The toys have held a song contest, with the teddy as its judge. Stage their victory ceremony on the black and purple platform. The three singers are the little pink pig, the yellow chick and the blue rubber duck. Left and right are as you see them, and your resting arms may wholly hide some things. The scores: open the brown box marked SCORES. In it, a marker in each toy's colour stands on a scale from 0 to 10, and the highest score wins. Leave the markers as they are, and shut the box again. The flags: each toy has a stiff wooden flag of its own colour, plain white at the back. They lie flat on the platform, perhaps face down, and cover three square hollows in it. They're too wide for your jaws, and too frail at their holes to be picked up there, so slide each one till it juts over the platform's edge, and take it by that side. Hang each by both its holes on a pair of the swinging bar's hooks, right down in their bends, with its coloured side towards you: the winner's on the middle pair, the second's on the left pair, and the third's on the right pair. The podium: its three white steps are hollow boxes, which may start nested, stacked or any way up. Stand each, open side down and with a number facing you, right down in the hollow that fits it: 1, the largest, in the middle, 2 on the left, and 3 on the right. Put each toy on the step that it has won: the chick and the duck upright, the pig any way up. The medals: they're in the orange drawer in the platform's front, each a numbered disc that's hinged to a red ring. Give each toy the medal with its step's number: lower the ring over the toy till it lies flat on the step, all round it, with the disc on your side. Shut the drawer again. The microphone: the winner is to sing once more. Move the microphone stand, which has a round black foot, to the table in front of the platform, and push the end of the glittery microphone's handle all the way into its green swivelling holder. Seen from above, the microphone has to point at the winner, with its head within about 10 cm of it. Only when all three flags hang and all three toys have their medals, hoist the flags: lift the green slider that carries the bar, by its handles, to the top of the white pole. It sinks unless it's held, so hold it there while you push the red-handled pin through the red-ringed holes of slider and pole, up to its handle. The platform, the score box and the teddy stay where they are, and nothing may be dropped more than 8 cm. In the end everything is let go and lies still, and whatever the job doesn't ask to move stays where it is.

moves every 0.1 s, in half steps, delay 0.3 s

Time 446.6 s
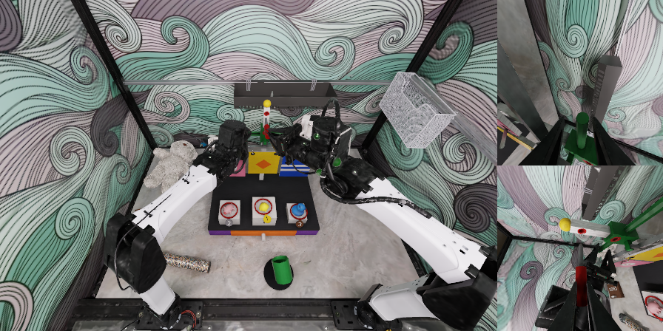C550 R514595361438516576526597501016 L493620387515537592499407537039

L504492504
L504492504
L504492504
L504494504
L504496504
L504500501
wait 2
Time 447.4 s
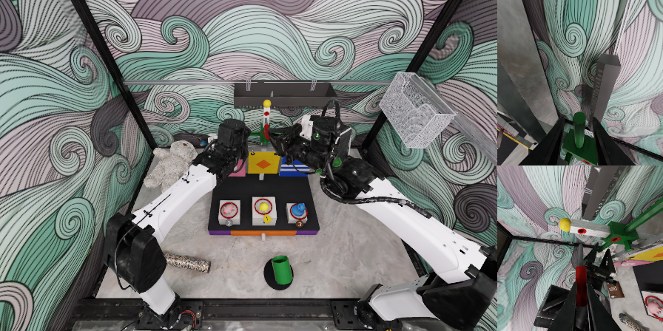C550 R514595361438516576526597501016 L494619387516536592499407536039

hold
L501498501500500500492
L501500501500500500492
L500500500500500500484
L500500500500500500484
L501500499500500500484
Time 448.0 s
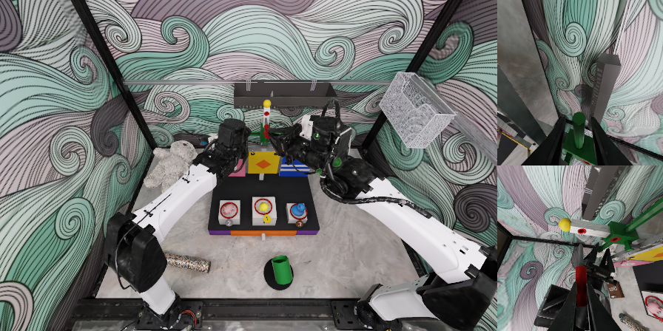C550 R514595361438516576526597501016 L494619387516536592499407536035

L501500499500500500488
L500502500499500499490
L500500500499500499494
L501500499499500499494
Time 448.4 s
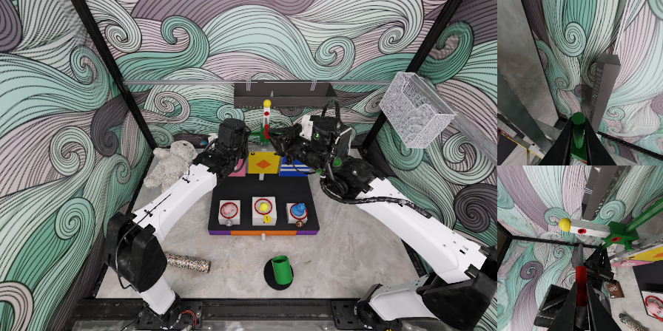C550 R514595361438516576526597501016 L494619388516536592499407536015

L500500500499500499494
hold
hold
hold
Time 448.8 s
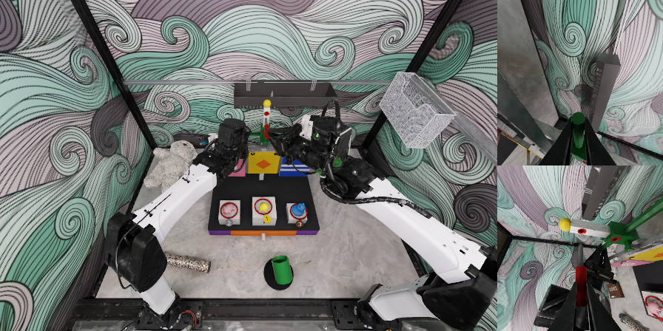C550 R514595361438516576526597501016 L494619388516536592500407536015

L499488499
L499474499
L499476499
L499476499
L500476500
L500476500
L501476499506500497490
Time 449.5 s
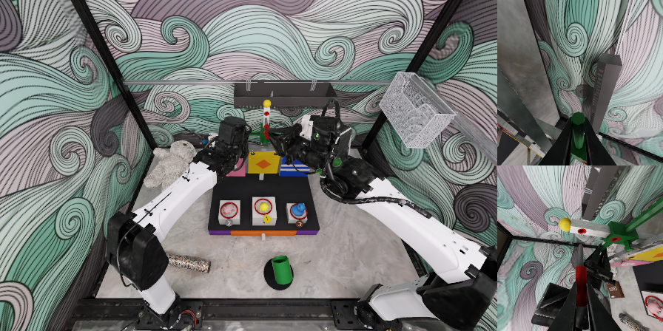C550 R514595361438516576526597501016 L494619388516538591500408539015

L501476499507500498490
L501476499507500498490
L501474499507500498490
L501474499507500498490
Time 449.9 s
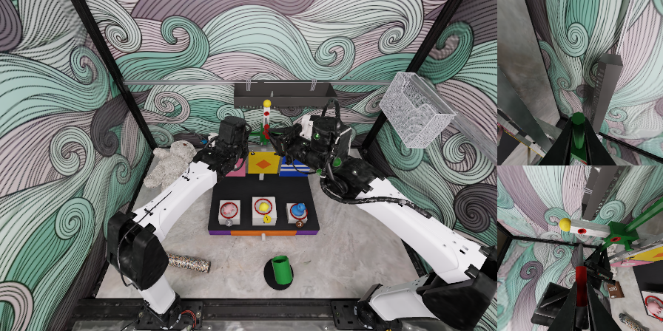C550 R514595361438516576526597501016 L494619388516539591500408539015

L501476499507500498490
L501476499507500498490
L500476500507500498490
L500476500507500498490
L501474499507500498490
L501476499507500498490
L501474499507500498490
L501474499507500498490
L501474499507500498490
L500476500507500498490
L501474499507500498490
L500476500507500498490
L500476500507500498490
L500476500507500498490
L501476499507500498490
L501476499507500498490
L500476500507500498490
L497476500507500498490
L497476500507500498490
L500476500507500498490
L501476499507500498490
L501476499507500498490
L500476500507500498490
L497476500507500498490
L497476500507500498490
L500476500507500498490
L501476499507500498490
L501476499507500498490
L500476500507500498490
L497476500507500498490
L497476500507500498490
L500462500507500498490
L501446499507500498490
L501434499507500498490
L499426499507500498490
L497424500507500498490
L497422500510500498490
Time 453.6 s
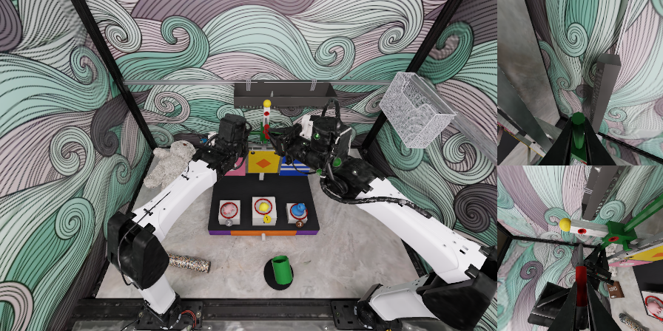C550 R514595361438516576525597501016 L494617388516540590500408540015

L500422500510500498490
L501422499511502497490
L500424500511502497490
L500426500513500498490
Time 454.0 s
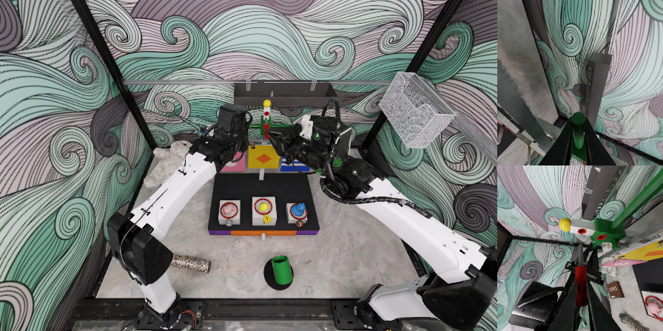C550 R514595361438516576525597501016 L494610388515541590500409542015

L501436499513502498490
L500446500513502498490
L500456500513500498490
L500458500513502498490
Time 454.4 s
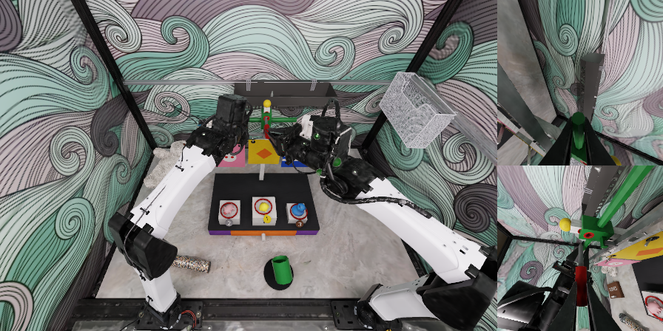C550 R514595361438516576525597501016 L494604388515541590500409542015

L500462500513502498490
L499462501513500498490
L501462499513502498490
L500462500513502498490
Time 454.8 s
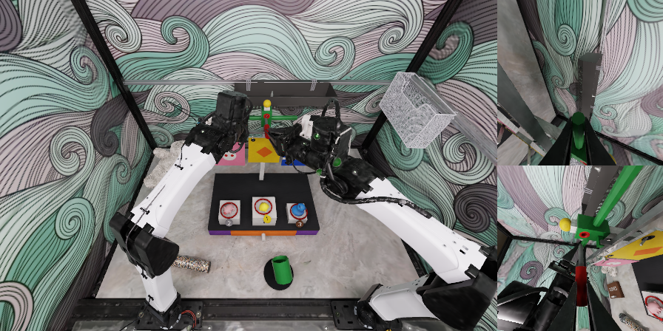C550 R514595361438516576525597501016 L494602388515541590500409542015

L500462500513500498490
L500462500513502498490
L500462500513502498490
L500462500513500498490
L500464500513502498490
L500464500513502498490
L500464500513500498490
L501464499513502498490
L500464500513502498490
L499464501513500498490
L500464500513500498490
L500456500513502498490
L499450501513500498490
L500452500513500498490
L500458500513502498490
L499458501513500498490
L499458501513500498490
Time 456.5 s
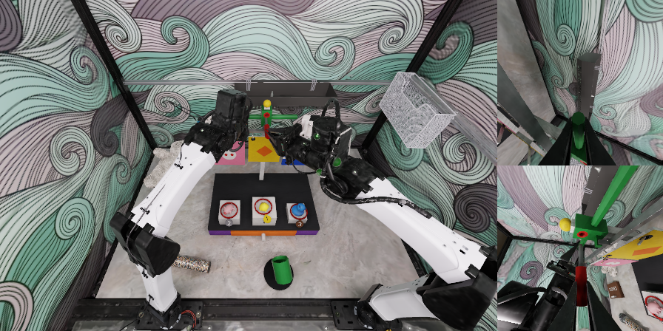C550 R514595361438516576526597501016 L494601388515542590500409542015

L500458500513502498490
L500458500514502497490
L500458500516502498490
L500458500516502498490
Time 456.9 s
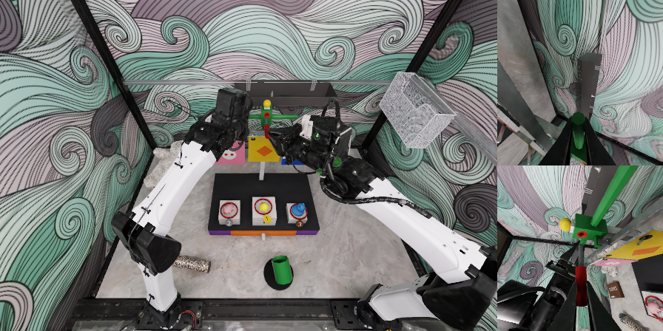C550 R514595361438516576526597501016 L494601388515542589500410543015

L500458500516502498490
L500458500516502498490
L500458500516502498490
L500460500514502497490
L500460500514502497490
L500460500514502497490
L500460500514502497490
R502502504 L500460500514502497490
R502502510 L500462500514502497490
R502502513 L501462499514502497490
R500502517 L500462500513502498490
R499504518 L500462500513502498490
R496506521 L500462500513502498490
R495510517 L500462500514502497490
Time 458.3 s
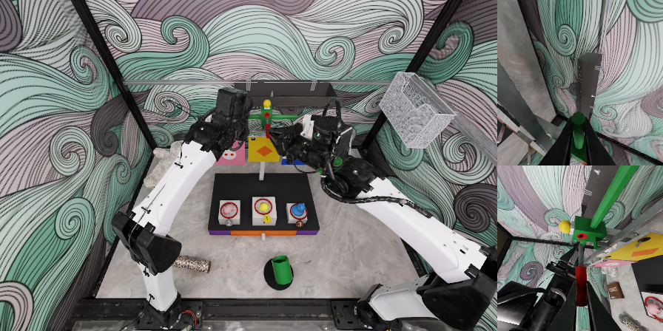C550 R515595362438516577525597501016 L494601388515543589500410543015

R493508513 L501462499514502497490
R492506509 L500464500513502498490
R493504507 L500464500513502498490
R493504507 L500462500513502498490
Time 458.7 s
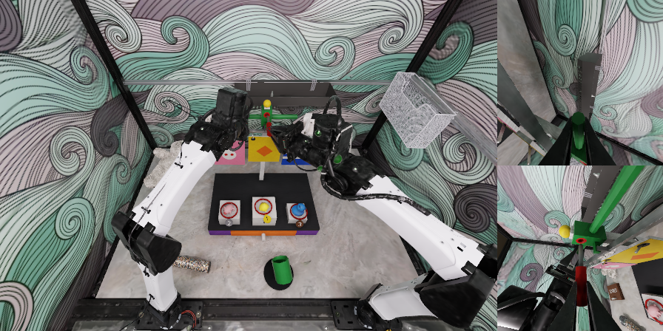C550 R516595363438516577525597500016 L494601388515543589500410543015

R493504507 L500462500513502498490
R493504507 L500462500513502498490
R495504509 L500462500514502497490
R495502509 L500462500513502498490
R496500507 L500464500513502498490
R497496503 L500464500513502498490
R497496503 L501464499513502498490
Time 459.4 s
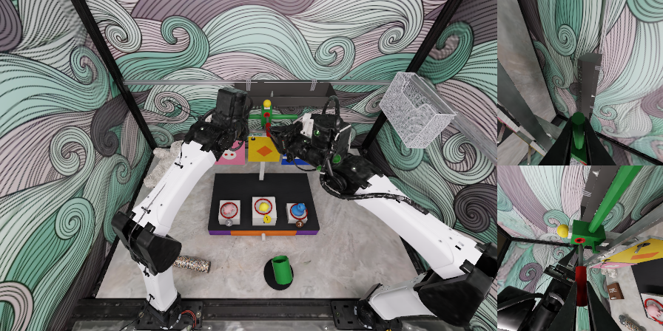C550 R515595364438516577526597500016 L494601388515543589500410543015

R497496503 L500464500513502498490
R497496503 L500464500513502498490
R499496501 L500464500513502498490
R497496503 L500464500513502498490
R499496501 L503464500513502498490
R499496501 L500464500513502498490
R499496501 L500464500513502498490
R499496501 L500464500513502498490
R499496501 L501464501513502498490
R499496501 L501464501513502498490
R499496501 L501464501513502498490
R499496501 L501464501513502498490
L501464501513502498490
L501464501513502498490
L501464501513502498490
L501464501513500498490
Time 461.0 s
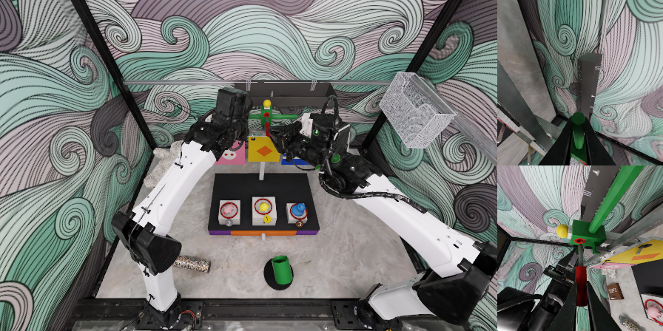C550 R515595364438516576526597500016 L494601388515543589500410543015

R502500507 L501466501514500497490
R502500513 L501466501513500495490
R500500517 L499466501513500495490
R499502518 L499466501513500495490
R498502517 L499466501513500495490
R496502516 L499466501511500497490
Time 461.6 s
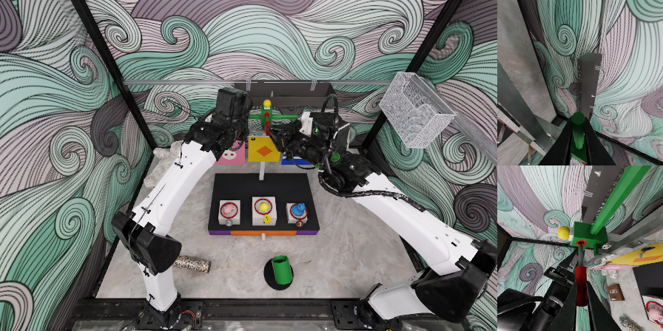C550 R515595366438516577525597501016 L494601388515543589500410543015

R496502510 L499466501513500495490
R497502503 L499466501513500495490
L500466503513500495490
R497500497 L501466501513500495490
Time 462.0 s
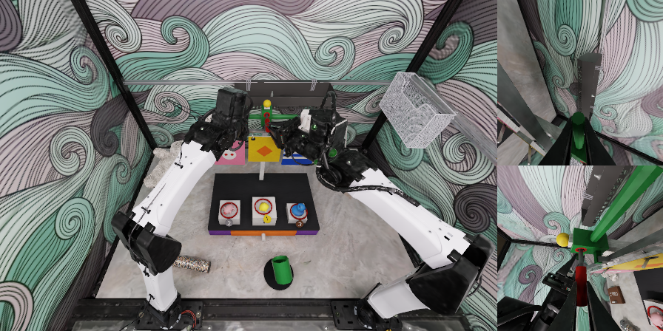C550 R515595369438516577525597501016 L494601388515543589500410543015

R497500497 L501466501513500495490
R497500497 L501466501513500495490
R497502497 L499466501513500495490
R497500497 L499466501513500495490
R497500497 L499466501513500495490
R497500497 L499466501513500495490
R497502497 L500466503513500495490
R497502497 L500466503513500495490
R497502497 L501466501513500495490
R497502506 L500466503513500495490
R498502514 L500466503513500495490
R496502521 L500466503513500495490
R496502524 L500466503513500495490
R496502516 L500466503513500495490
R496502513 L500468503513500495490
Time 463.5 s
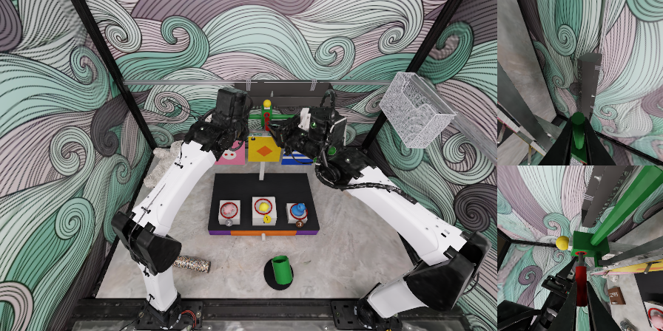C550 R515595371438516577525597501016 L494601388515543589501410543015

R496500513 L500466503513500495490
R496502513 L500468503513500495490
R496502513 L500466503513500495490
R496502513 L500466503513500495490
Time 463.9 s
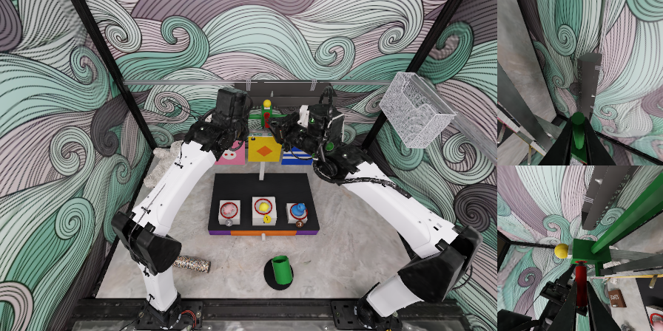C550 R515595374438516577525597501016 L494601388515543589501410543015

R498500514 L500466503513500495490
R498502514 L500466503513500495490
R495502514 L500468503513500495490
R495502514 L500466503513500495490
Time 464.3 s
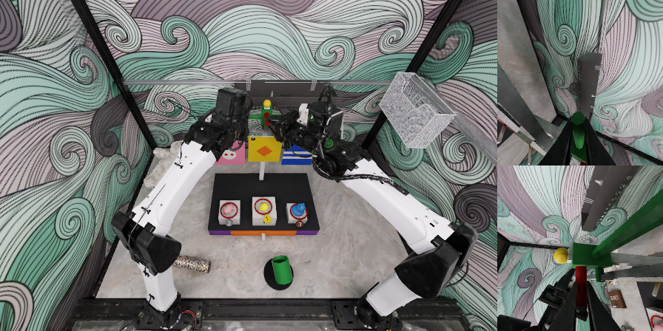C550 R515595375438516577525597500016 L494601388515542589501410543015

R495502514 L500468503513500495490
R495502514 L500468503513500495490
R495502514 L500468503513500495490
R495502514 L500468503511500494490
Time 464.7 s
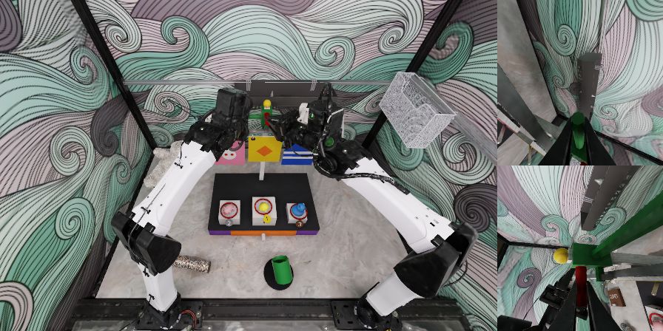C550 R515595375437517576526597499016 L494601388515542589501410543015

R495502514 L500468503511500494490
R495502514 L500468503511500494490
R495502514 L501468501511500494490
R495502514 L501468501511500494490
R495502514 L501466501511500494490
R495502514 L501468501511500494490
R497502511503502500514 L501480501510500496490
R497502509 L500490503507500496490
R499502507503500500496 L499496501506500497490
R501504501500500500488 L499496501
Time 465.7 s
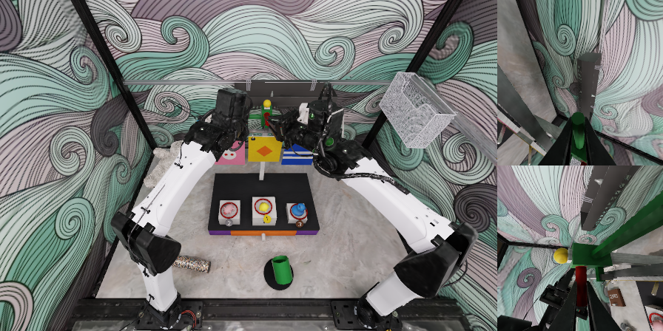C550 R515595375437517576526597499016 L494601388515542589501409542015

R503504500499502499508 L501502501
R503500497500502500514 L501510501500498497490
R504500496497502500508 L500514500
R504502493 L500520500496498499490
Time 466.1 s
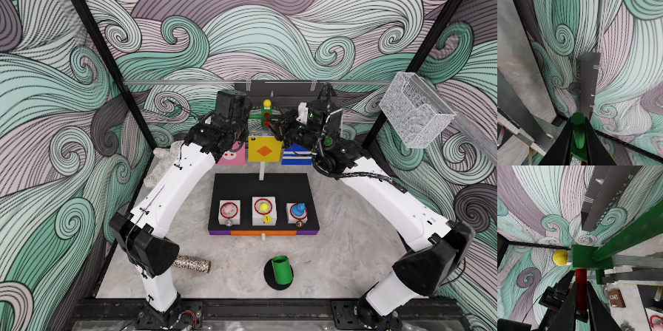C550 R514595376437517576526597500019 L494601388516541590502409541016

R504502493 L499524501494498497490
R504504493 L499526501493498499490
R506504494 L500526500493498499490
R504504493 L500526500491498497490
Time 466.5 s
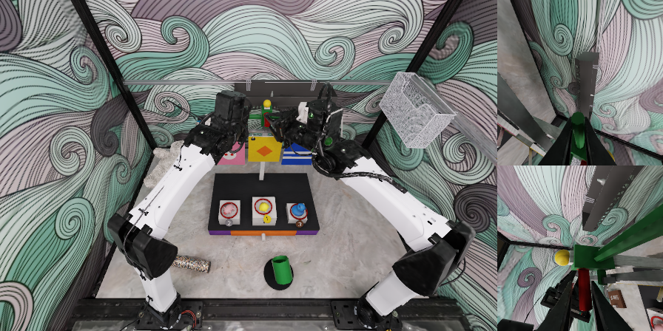C550 R514594376437516576526597501029 L494601388516539591503408539016

R504504493 L500526500491498497490
R504504493 L500526500491498497490
R504504493 L500526500491498497490
R506504494 L500526500491498497490
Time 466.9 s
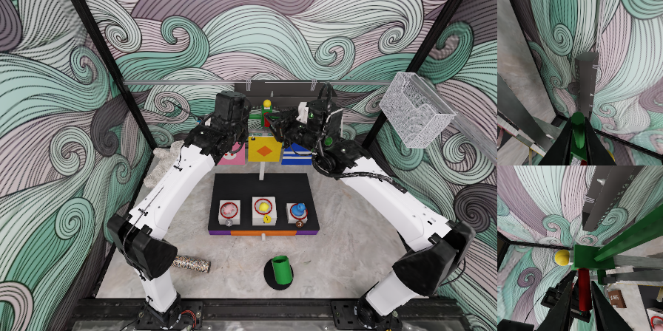C550 R514594376437516576526597501029 L494601388516539591503408539016

R504504493 L500526500491498497490
R506504494 L500526500491498497490
R506504494 L500526500491498497490
R506504494 L500526500491498497490
R504504493 L500526500491498497490
R504504493 L500526500490498499490
R506504494 L500526500490498499490
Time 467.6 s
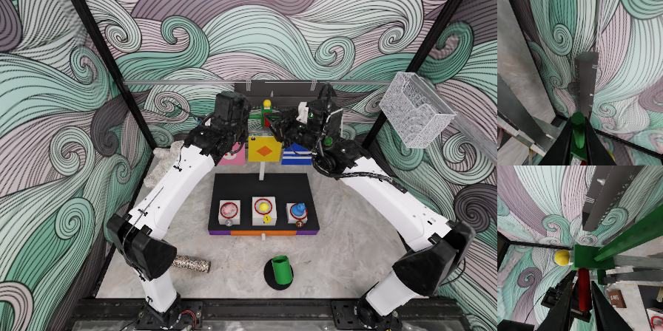C550 R514594376437516576526597501029 L494601388516538591503408538016

R506504494 L500526500490498499490
R506502494 L500526500490498499490
R504502496 L500526500490498499490
R504500496 L500526500490498499490
R503500497 L500526500490498499490
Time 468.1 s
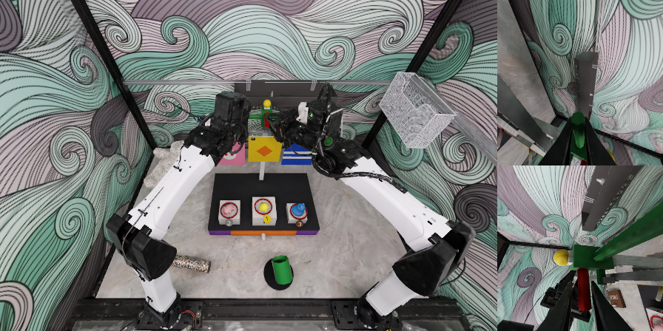C550 R514595376437517576526597500029 L494601388516538591503408538016

L500524500490498499490
L500524500490498499490
L500524500490498499490
R503500497 L500524500490498499490
R503498497 L500524500490498499490
L500524500491498497490
L500524500491498497490
L500522500491498497490
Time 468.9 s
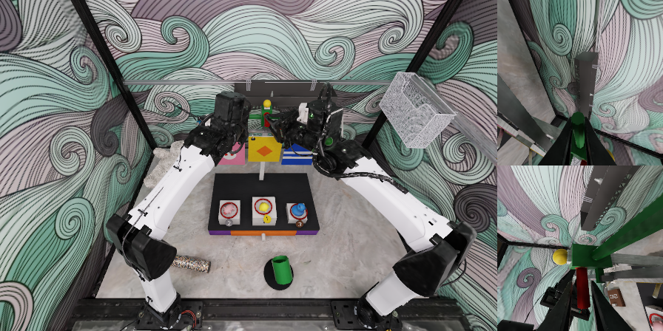C550 R515595376437517576526597499029 L494601388516538591503408538016

L500522500491498497490
L500522500490498499490
L500522500491498497490
L500516500492498500514
L500510500492498500505
L500506500493496499521
L503510506491494495514
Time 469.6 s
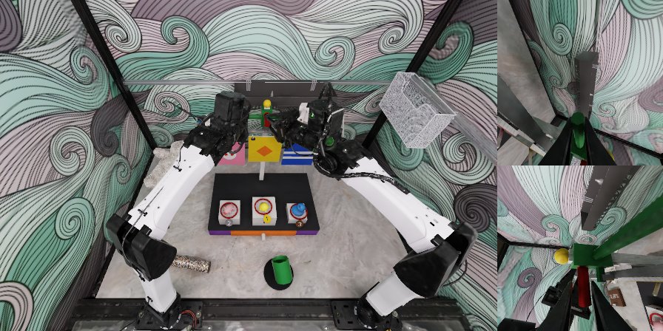C550 R515595376437517576526597499029 L494601388517538591502408538016

R500504500 L504514510493494493510
L503528514491492495500
L508534521493492493500
R499504501 L508544521490492493500
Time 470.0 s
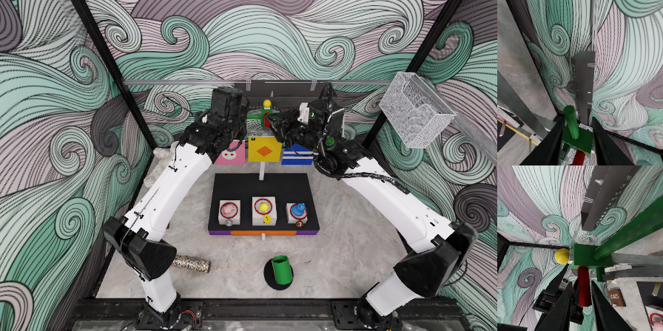C550 R515594376437517576526597499029 L493597385517539591506408538038

R499504501 L509568522484492496500
R499504501 L511590527479492499500
R499504501 L511596527475492501500
R499504501 L511600527475492501500
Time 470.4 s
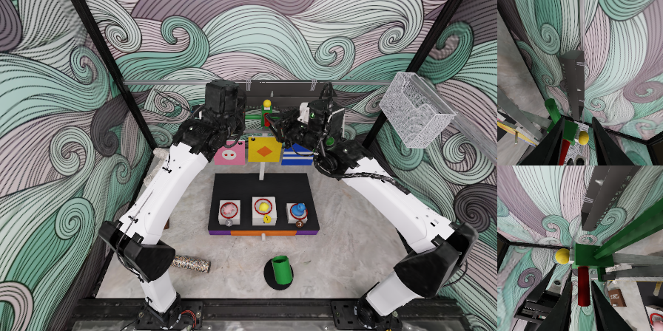C550 R515594376437517576526597499029 L493589384519532593503405532038

R499504501 L511602527473492502500
R499504501 L511602527473492502500
R500504500 L511602527473492502500
R500504500 L511602527473492502500
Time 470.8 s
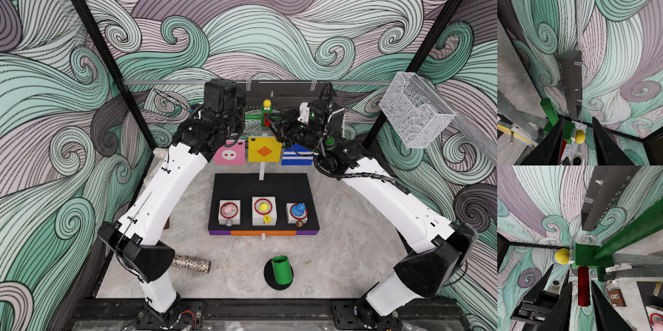C550 R515594376437517576526597499029 L493587384519530593502405530038

R500504500 L511602527473492502500
L512600525473494502500
L512596522473494502500
L509578517479496502500
L504554510486498500500
L504554510484498502500
